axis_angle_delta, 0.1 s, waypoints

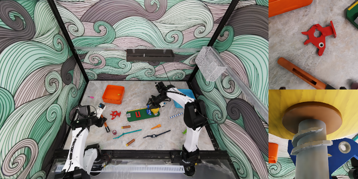R 335 -63 118, -13 64 -76, -98 -21 -1, 38. L 228 286 137, 57 -28 -78, -47 -89 -2, 61. Camera -135 54 887, 65 0 -76, 1 -100 1

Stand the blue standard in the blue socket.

right position: 0.4 -0.4 0.4; rotation: -0.93 -0.29 -0.23 8.4; gripper: 3.5
left position: 0.0 0.0 0.0; rotation: -0.97 -0.23 -0.08 0.1; gripper: 6.1
